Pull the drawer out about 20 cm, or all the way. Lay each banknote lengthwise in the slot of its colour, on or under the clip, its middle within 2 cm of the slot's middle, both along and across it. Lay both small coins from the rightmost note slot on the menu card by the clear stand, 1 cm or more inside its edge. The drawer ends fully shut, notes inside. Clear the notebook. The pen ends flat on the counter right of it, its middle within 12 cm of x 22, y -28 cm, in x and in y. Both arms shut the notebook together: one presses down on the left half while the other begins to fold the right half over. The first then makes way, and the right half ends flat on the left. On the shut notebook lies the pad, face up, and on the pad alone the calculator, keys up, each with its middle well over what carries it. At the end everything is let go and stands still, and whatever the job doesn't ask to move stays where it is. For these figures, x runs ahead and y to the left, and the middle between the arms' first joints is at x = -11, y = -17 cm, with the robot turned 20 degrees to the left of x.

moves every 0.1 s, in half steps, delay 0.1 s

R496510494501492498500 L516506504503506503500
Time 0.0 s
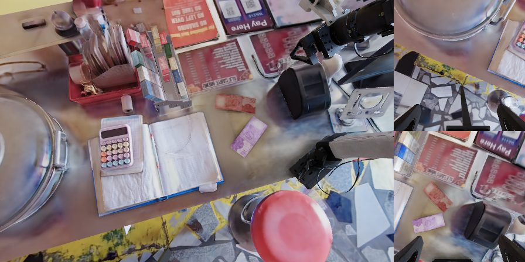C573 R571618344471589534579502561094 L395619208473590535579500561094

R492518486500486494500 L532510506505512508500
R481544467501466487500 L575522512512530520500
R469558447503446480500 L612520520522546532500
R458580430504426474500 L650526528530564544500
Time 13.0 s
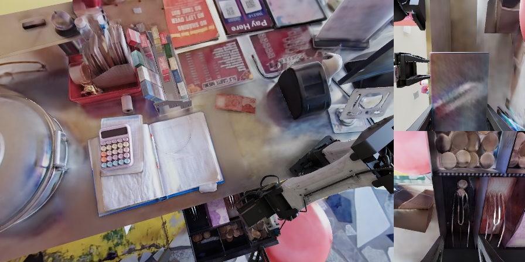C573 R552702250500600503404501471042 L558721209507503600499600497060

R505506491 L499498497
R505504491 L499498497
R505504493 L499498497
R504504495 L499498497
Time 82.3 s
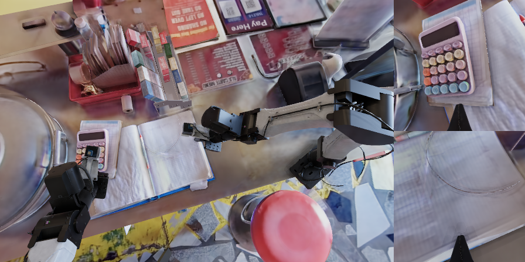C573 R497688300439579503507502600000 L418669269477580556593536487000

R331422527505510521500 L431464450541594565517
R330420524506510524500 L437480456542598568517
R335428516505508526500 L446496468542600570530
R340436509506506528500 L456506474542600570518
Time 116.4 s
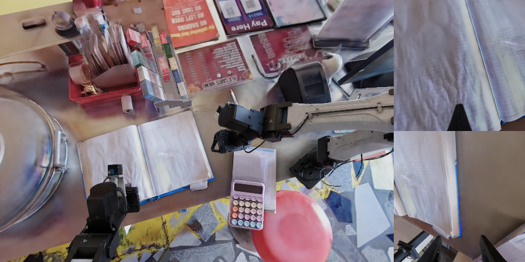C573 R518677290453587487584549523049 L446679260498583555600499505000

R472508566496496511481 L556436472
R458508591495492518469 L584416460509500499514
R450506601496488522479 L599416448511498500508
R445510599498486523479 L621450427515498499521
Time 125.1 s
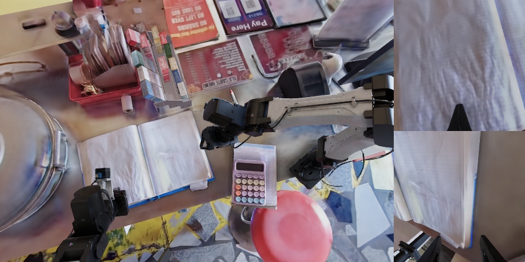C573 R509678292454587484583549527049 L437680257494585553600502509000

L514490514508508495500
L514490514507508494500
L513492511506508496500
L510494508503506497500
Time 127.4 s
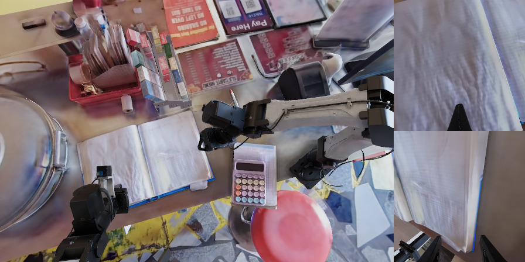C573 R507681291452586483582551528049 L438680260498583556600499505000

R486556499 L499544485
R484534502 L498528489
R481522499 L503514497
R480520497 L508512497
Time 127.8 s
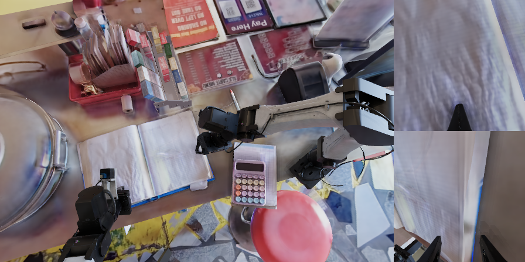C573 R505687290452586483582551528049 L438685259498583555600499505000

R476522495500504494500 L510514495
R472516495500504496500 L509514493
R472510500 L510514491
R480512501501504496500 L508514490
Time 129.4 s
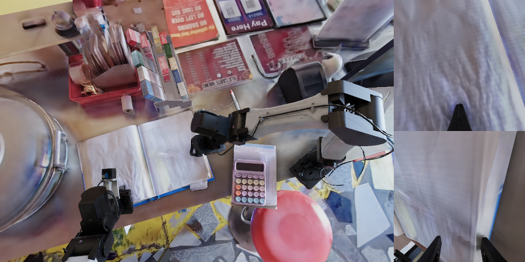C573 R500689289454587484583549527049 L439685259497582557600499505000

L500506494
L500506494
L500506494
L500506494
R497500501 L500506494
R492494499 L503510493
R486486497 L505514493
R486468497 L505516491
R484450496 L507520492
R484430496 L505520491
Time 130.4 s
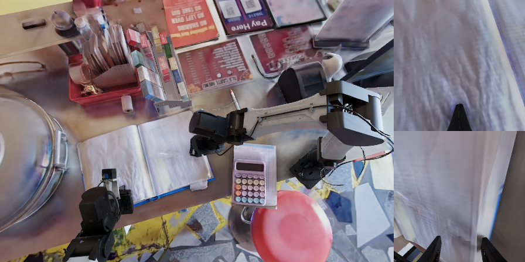C573 R500689289456589485584546527049 L439685259497582558600500506000

R482412495498500506500 L505520491
R477392493500500506500 L505520491
R471376491500500506500 L505520491494500498500
R462364487500498511500 L506520490494500498500
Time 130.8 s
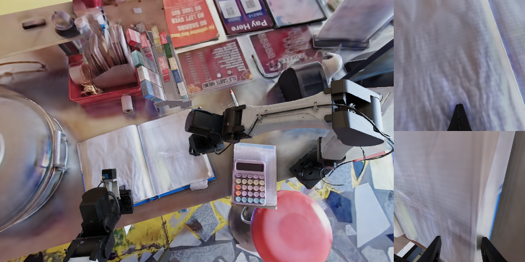C573 R500685289462592486587540527049 L439685260496581558600500506000

R453358484499498513500 L506520490494500498500
R442358478497498518500 L508520490493502497500
R435362473497498520500 L509520488493502497500
R429376468494498521500 L511520489491502496500
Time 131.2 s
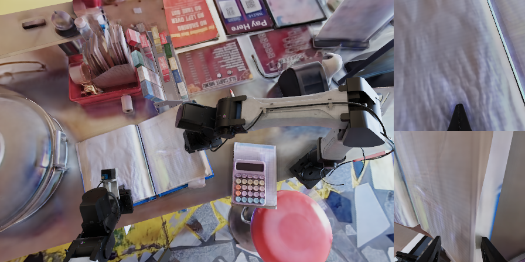C573 R497669289466593489589536528050 L439685260495580559600501507000

R427392467492496521500 L513520488491504495500
R424406464490496520500 L513520488491504495500
R422414463489496522500 L514520491491504495500
R416420461489496524500 L513520488491504495500
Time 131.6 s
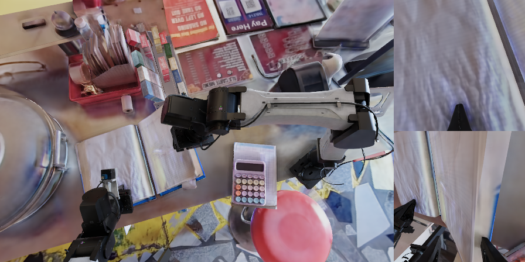C573 R489654287462592490588539528050 L438685260494580559600502508000

R415426460489496524500 L513520488491504495500
R415438460488496521500 L513520488491504495500
R420454463488498515500 L513520488491504495500
R436474467490498505500 L513520488491504495500
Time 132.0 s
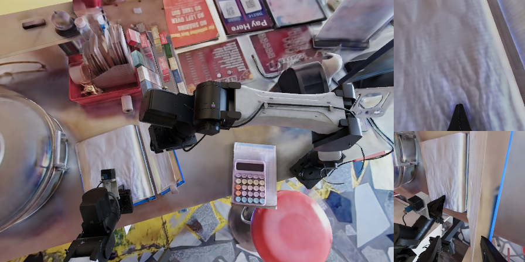C573 R474639282449585487581552528050 L438685260494580559600502508000

R453490471491500495500 L513520488491504495500
R484506481492500486500 L515520489491504495500
R513518488493500480500 L513518488491504495500
R541528494496500473500 L513518488491504495500
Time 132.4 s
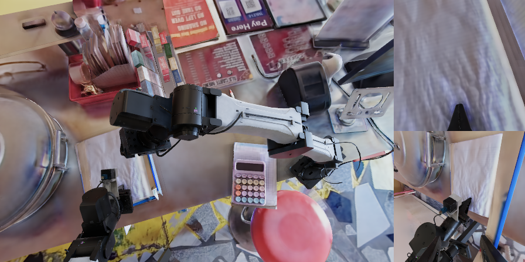C573 R460633278440579485574562527050 L438685260494580559600502508000

R541526494496500473500 L513520488491504495500
R532522495496500477500 L513518488491504495500
R526512495496498483500 L513520488491504495500
R519502496496498488500 L513520488491504495500
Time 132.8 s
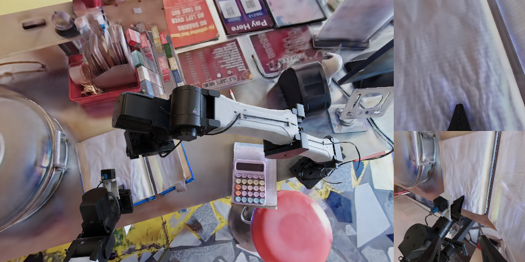C573 R463637278446583485579556526050 L438685260494580559600502508000

R512498496497498492500 L513520488491504495500
R505494498 L513520488491504496500
R501492498 L511518489491504496500
R500490500 L511518489493504497500
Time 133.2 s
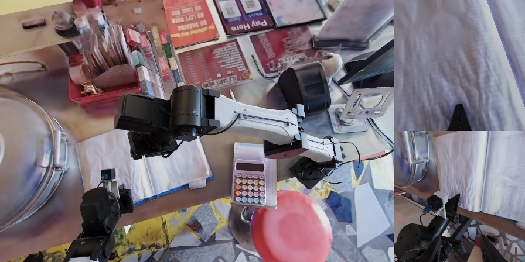C573 R465638278449585484581553526050 L439685260494580559600501508000

R498490499 L512516492493504495500
R498488499 L512516492493504495500
R497488501 L513518490493504497500
R497488501 L513518490493504497500
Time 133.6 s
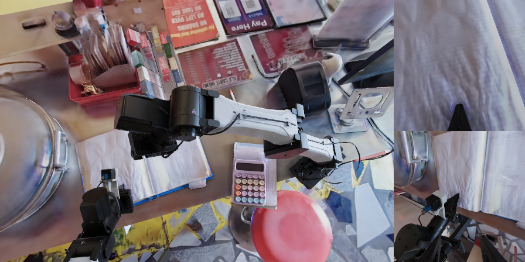C573 R465638278450585484581553526050 L439685260494580559600501508000

R497488501 L511518489493504497500
R497488501 L511518489493504497500
R497488501 L511518489493504497500
R497488501 L511518489493504497500
R510494506 L511518489493504497500
R513496505501500503500 L511518489491504496500
R524502509 L511518489491504496500
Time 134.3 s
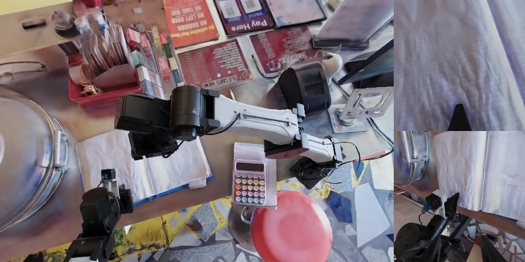C573 R466638278451585483581552526050 L439685260494580559600501508000

R553514523500498504500 L511518489493504497500
R567510537502498511500 L512516492493504495500
R580520553504498517500 L512516492493504495500
R586538561504498517500 L513518490493504497500
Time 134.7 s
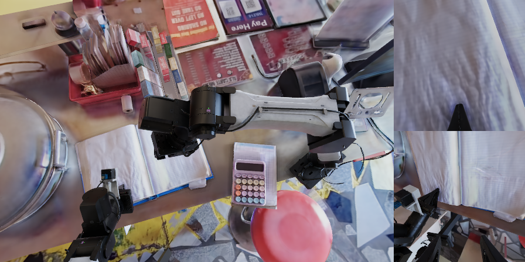C573 R481644280458589483585545525050 L439685260494580559600501508000

R582572553506496513500 L511518489493504497500
R566592545504494512500 L511518489493504495500
R545614534504492512500 L511518489493504497500
R532628529504492512500 L511518489491504496500
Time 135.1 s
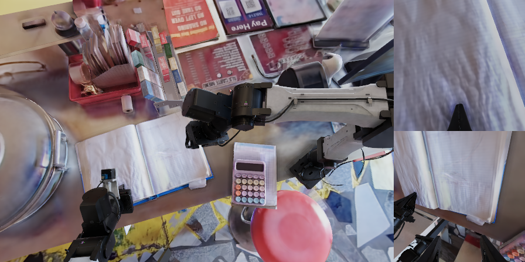C573 R500657288458589484586545525050 L439685260494580559600501508000

R517624524505494515500 L511518489491504496500
R505614521504494517500 L511518489493504497500
R482588514504496519500 L512516492493504495500
R463572512504496519500 L512516492493504495500
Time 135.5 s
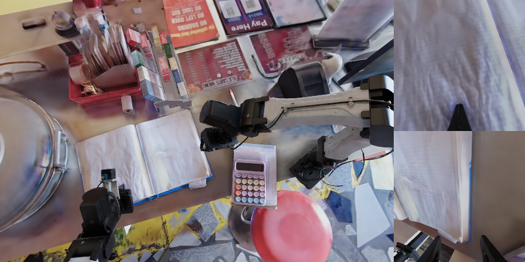C573 R510679290459589483586544526050 L439685260494580559600501508000

R458558508503496514500 L511518489493504497500
R468556505502498507500 L513518490493504497500
R480546503 L511518489493504497500
R485540501 L511518489493504497500
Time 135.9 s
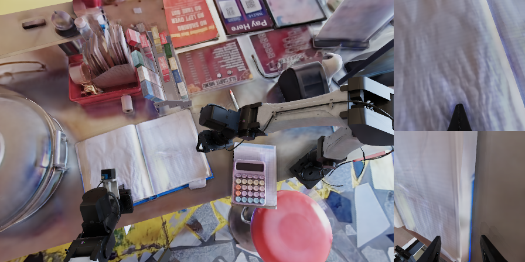C573 R506686291453587484582550527050 L439685260494580559600501508000

R491536501 L511518489493504497500
R496534500 L511518489493504497500
R496530499 L511518489491504496500
R494530498 L511518489491504496500
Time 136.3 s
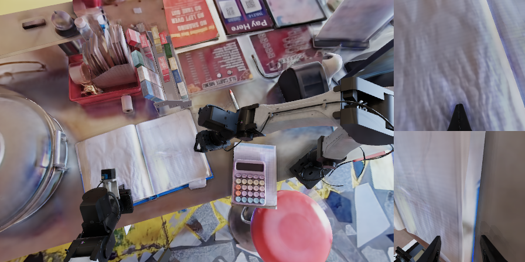C573 R504687292450585484581552527050 L439685260494580559600501508000

R487528495 L511518489493504497500
R479526492 L512516492493504495500
R473522492 L510516491493504495500
R471518491 L511518489493504497500
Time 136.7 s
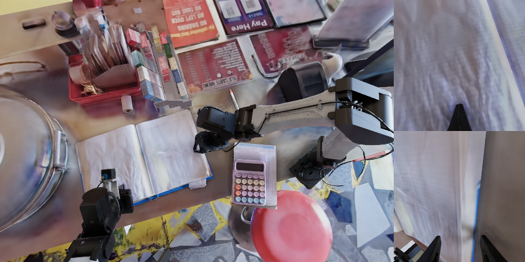C573 R503689291451586484581551527050 L439685260494580559600501508000

R476518495 L513518490493504497500
R482518497 L513518490493504497500
R487520499 L511518489493504497500
R492520499 L511518489493504497500
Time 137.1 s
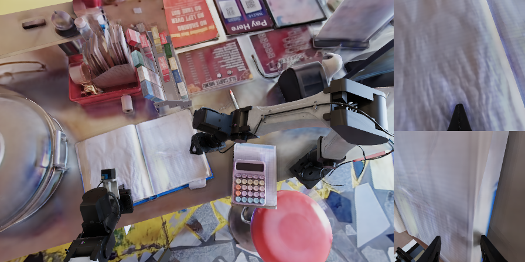C573 R500688290451585483581552527050 L439685260494580559600501508000

R494522500 L511518489493504497500
R494522500 L511518489491504496500
R494520500 L511518489491504496500
R496518499 L511518489493504497500
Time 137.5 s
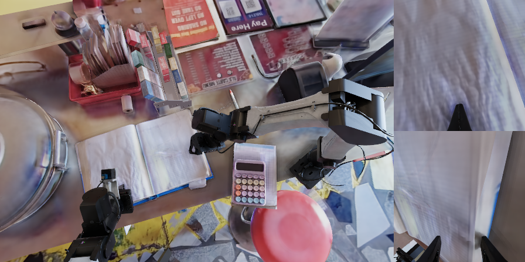C573 R499689290451586483581552527050 L439685260494580559600501508000

R501516498 L510516491493504497500
R501514498 L510516491493504495500
R501514498 L513516490493504495500
R501512498 L513516490493504497500
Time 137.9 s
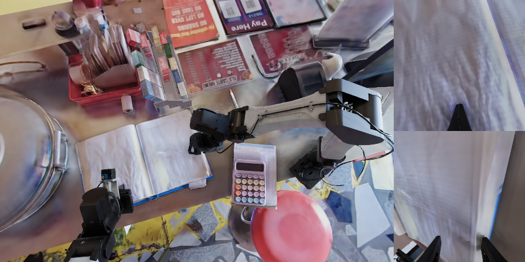C573 R499689290452586483582551527050 L439685260494580559600501508000

R503512499 L513518490493504497500
R501512498 L511518489493504497500
R501512498 L510516491493504495500
R501512498 L511516489493504497500
R503512499 L511518489493504497500
R501512498 L511516489493504497500
R501512498 L510516491493504495500
R501512498 L513518490493504495500
R501512498 L513518490493504497500
R499506497 L513520490493504497500
R497500497 L514522491491504496500
R491498496 L516524491491504496500
R485496494 L516526491491504496500
R481494493 L516524491493504497500
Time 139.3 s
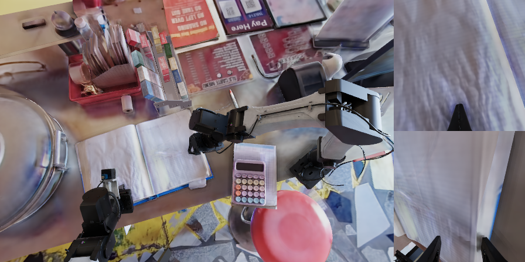C573 R499689290454587484583549527050 L439685260494580559600501508000

R479492492 L516524491493504495500
R479488492500498506500 L515526489491504496500
R479484492499498508500 L516526487491504496500
R481476493499498508500 L516526487491504496500
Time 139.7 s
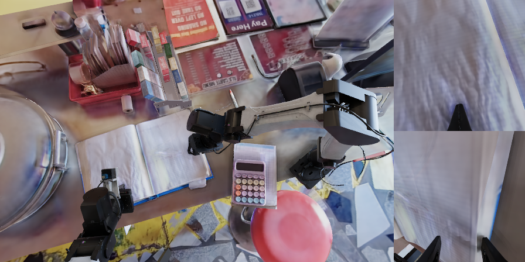C573 R499689290456589485584547527050 L439685260494580560600502508000

R481466493499496508500 L516526487491504496500
R481454493498496510500 L516526487489504496500
R481444493498496510500 L514526486489504496500
R479434492498498512500 L514526486489504496500
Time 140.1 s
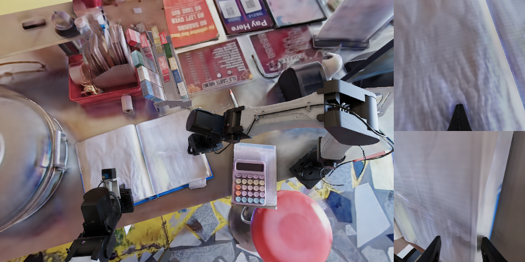C573 R499689290457589485585545527050 L439685260494580560600502508000

R479424492498498512500 L515524489491504496500
R479426494499498514500 L515524489491504495500
R479428492498496516500 L515524489491504496500
R479434492497496518500 L515524489491504496500
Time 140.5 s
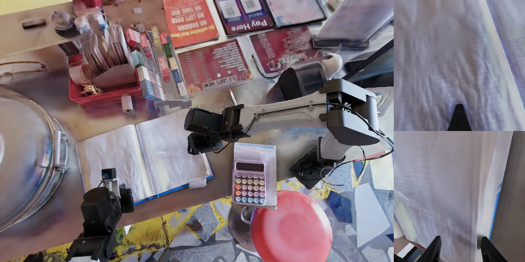C573 R499687290460590485586543527050 L439685261494580560600502508000

R477436493497498518500 L513524488491504496500
R477438493497498518500 L513524488491504496500
R477438493499498519500 L513524488491504496500
R477440493499498519500 L513524488491504496500
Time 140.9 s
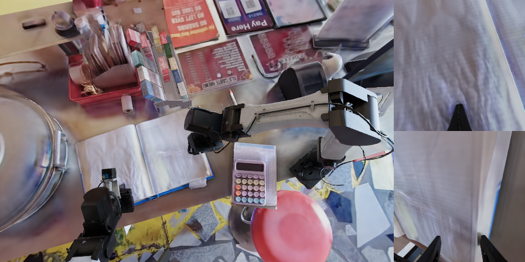C573 R499686290460590485586543527050 L439685261494580560600502508000

R476444495497498518500 L513526488491504496500
R476458495498498516500 L513526488491504496500
R476474495498496512500 L514526486491504496500
R478486496498498510500 L514526486489504496500
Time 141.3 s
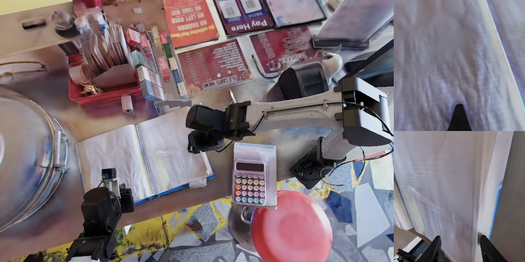C573 R499681290457589485585545527050 L439685261494580560600502508000

R478488496498498510500 L514526486489504496500
R478490496498498510500 L514526486489504496500
R480490497498498510500 L513524488491504496500
R480490497498498510500 L513524488491504496500
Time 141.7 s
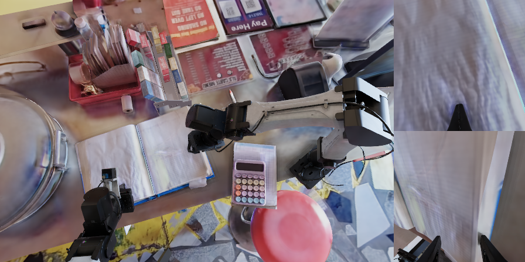C573 R499680290457589485585545527050 L439685261494580560600501508000

R480490497498498510500 L513524488491504496500
R480490497498498510500 L513524488491504496500
R480490497498498510500 L513524488491504496500
R480490497498498510500 L514526486491504496500
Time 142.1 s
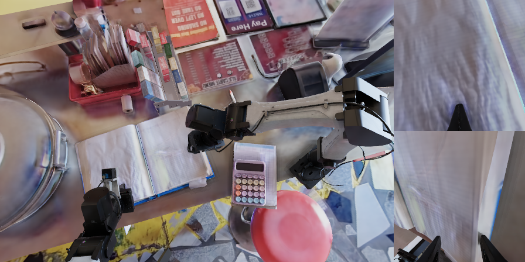C573 R499680290457589485585545527050 L439685261494580560600501508000

R480490497498498510500 L514526486491504496500
R480490497498498510500 L514526486491504496500
R480490497498498510500 L514526486489504496500
R480490497498498510500 L515526484489504496500
R480490497498498510500 L514526486489504496500
R480490497498498510500 L514526486491504496500
R480490497498498510500 L513524488491504496500
R480490497498498510500 L513524488491504496500
R480490497498498510500 L514526486491504496500
R480490497498498510500 L514526486491504496500
R480490497498498510500 L514526486491504496500
R480486497499498508500 L514526486489504496500
R478482496499498508500 L515526484489504496500
R476468495500498506500 L515526484489504496500
R474456494500498506500 L514526486491504496500
R469442492500498504500 L514524486491506496500
R468434490 L516526487490506494500
